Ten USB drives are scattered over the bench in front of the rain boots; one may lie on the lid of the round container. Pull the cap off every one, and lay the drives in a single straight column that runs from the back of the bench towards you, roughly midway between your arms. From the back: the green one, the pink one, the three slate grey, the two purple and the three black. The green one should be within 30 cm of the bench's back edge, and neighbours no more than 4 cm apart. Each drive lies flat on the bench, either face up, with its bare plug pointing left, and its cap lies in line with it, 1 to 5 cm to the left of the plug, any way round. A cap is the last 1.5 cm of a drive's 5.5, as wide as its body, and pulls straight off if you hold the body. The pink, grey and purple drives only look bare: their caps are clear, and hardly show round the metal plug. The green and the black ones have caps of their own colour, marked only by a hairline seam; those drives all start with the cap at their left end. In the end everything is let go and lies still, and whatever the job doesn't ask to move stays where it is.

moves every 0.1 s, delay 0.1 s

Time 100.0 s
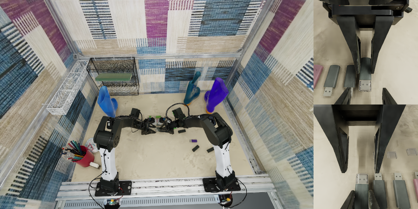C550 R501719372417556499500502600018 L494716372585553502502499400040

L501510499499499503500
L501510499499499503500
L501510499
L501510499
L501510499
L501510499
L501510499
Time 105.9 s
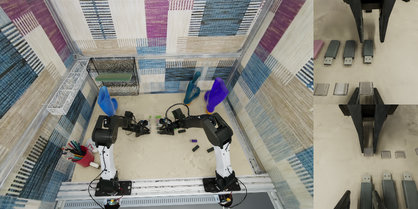C550 R502718369418557495497504600030 L483722371586550502503499400016

R539473512502506501500 L500497501
R543482509501506501521 L500497501
R542486506501506501521 L500497502
R544487506501505501511 L500497502
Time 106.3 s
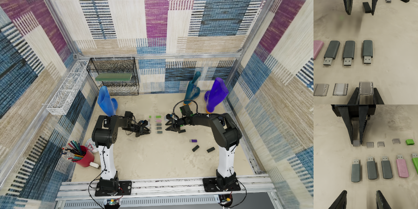C550 R514712375417556503506503600044 L484722371587550502503499400016

R530486503502503501500 L500498502
R531485505502503502500
R534485505502504501500
R537486505502505501500
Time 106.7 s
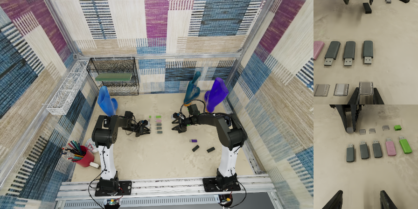C550 R525713377418557507511503599050 L484722371587550502503499400016

R542486507502506501500
R543486507502506501500
R540487505502505502500
R540487504501505502500
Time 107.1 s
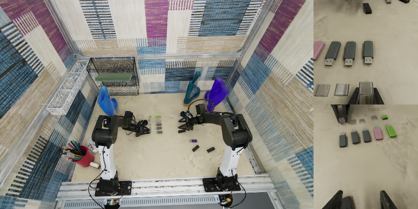C550 R540712381419557515520503598050 L484722371587550502503499400016

R541487504501505501500
R539486504501504501500
R539486506502505501500
R539485509503505501500
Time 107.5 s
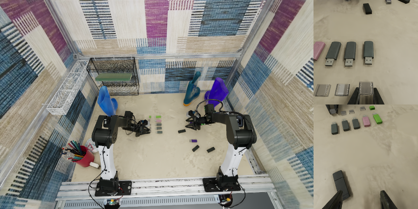C550 R552713382420557520526503596050 L484722371587549502503499400016

R535486510503504501500
R529493510502504501500
R522501508501504502500
R517508506499504502500
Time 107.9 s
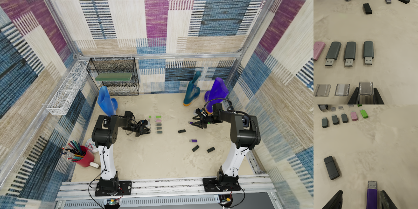C550 R563711386422556527533500595050 L484722371587549502503499400016

R514508506499503502500
R510504505
R507503505501502501500
R504502505
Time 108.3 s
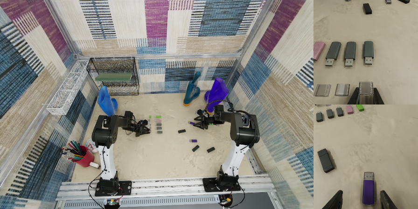C550 R566715386422556528535502594050 L484722371587549502503499400016

R503503505
R502506503499502501500
R502508501498503502500
R502507501498503502500
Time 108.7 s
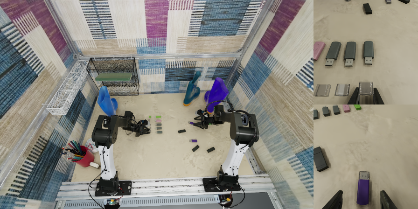C550 R567717388422556530535499594050 L484722371587549502503499400016

R502505500498503502500
R502502500498502501500
R502500499498502501500
R502499499497502501500
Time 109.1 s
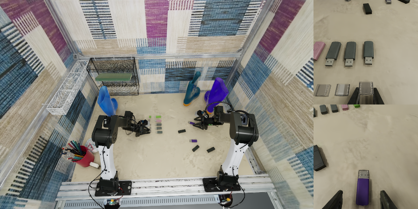C550 R567718388423555531536499593050 L484722371587549502503499400017

R502499499497502501500
R503500498497502501500
R503499499497502501500
R503499498497502501500
R502500498497501501500
R502500498497502501500
R503499499497502501500
R503499499497502501500
R503500498497502501500
R502499498497501501500
R502499498497501501500
R503499499497501501500
R503499499
R503499499498502501500
R502499499
R502499499
R502499499497501501500
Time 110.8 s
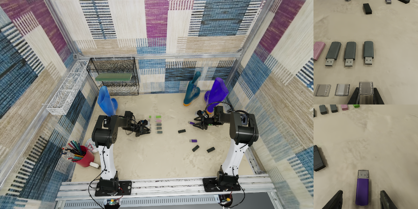C550 R567718388423555531537499593050 L484722371587549502503499400017

R503499499497501501500
R503498499497501501500
R503498500
R502498500
R502498500
R499504501 L500501499
R496511501 L500501498
R494516502 L500502498
R493518501 L500504497
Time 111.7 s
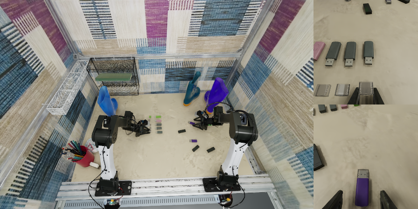C550 R566721389422555531536499593050 L484722371587549502503499400017

R496515500 L500504497
R500511501 L500505497
R502509499498502500460 L500505496499500500514
R502509498497502499460 L500505496499500500514
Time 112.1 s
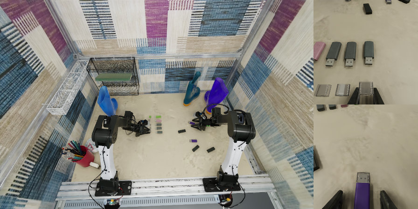C550 R564723389421553531536499593041 L484722371587549502503500400017

R503509497496502498478 L500506496499500500511
R503509497495503498491 L500505496
R503509497495503498491 L500506495
R503509497495503498492 L500505495
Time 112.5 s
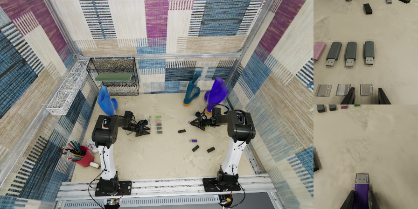C550 R564723389421552531536499593018 L484722372587549502503500400029

R503494496495502498490 L500501495
R503479496495502497490 L500496495
R503464497496502497490 L500492495
R503464499498502497490 L500492496
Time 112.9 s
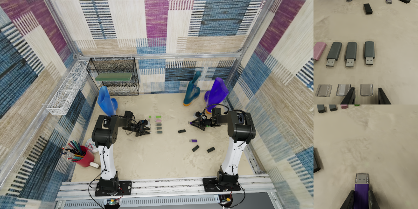C550 R564722388421554530537502593019 L484722371587549502503500400029

R491461498501498498490 L500492496
R480466493500495498490 L500491498
R475470490499494498490 L500491498
R470475488500494498490 L500491499
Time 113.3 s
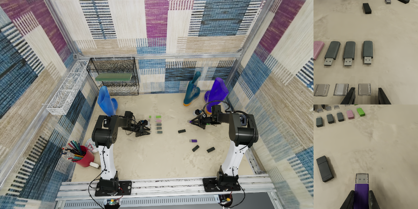C550 R560715386420554527533502594019 L484722371587550501503498400029

R468480488501495498490 L500491499
R465485486500496498490 L500491499
R476491489 L500491499
R476492491500499499490 L500491499
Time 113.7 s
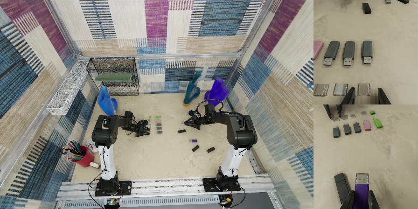C550 R546711380418554517523503597019 L483722371587550501503498400029

R474491492501498499490 L500491499
R467489489502497499490 L500491499
R474488492502498499490 L500492499
R475488493502498499490 L500496498
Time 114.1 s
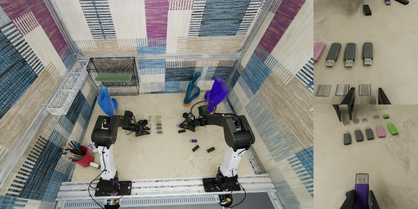C550 R537712376417555512517504598019 L484720371587549502503500400029

R474488493502499499490 L500500497
R467489490502497499490 L500502497
R474489492502498499490 L500502498
R474489494503499499490 L500491498
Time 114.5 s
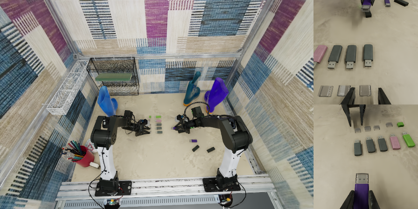C550 R527712371417555507511504599019 L484719371587549502503500400029

R473490495503499499490 L500480498
R466491492503498499490 L500470499
R469491493502498499490 L500472501
R472497496502499499490 L511488495499500502500
